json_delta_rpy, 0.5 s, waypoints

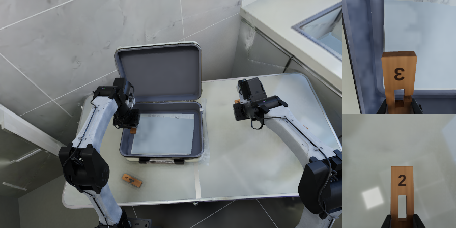R 468 -156 129, 49 10 -87, 20 -98 1, 24. L 386 302 137, 3 0 -100, 8 -100 0, 25. Camera 18 -3 874, 50 17 -85, 9 -99 -14

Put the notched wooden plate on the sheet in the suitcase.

{"right": {"position": {"x": -50.4, "y": 140.9, "z": 13.3}, "rotation": {"roll": -1.8, "pitch": -1.8, "yaw": -8.7}, "grip": 0.13}, "left": {"position": {"x": 8.2, "y": -25.9, "z": -98.9}, "rotation": {"roll": 0.0, "pitch": 1.2, "yaw": -2.9}, "grip": 0.13}}
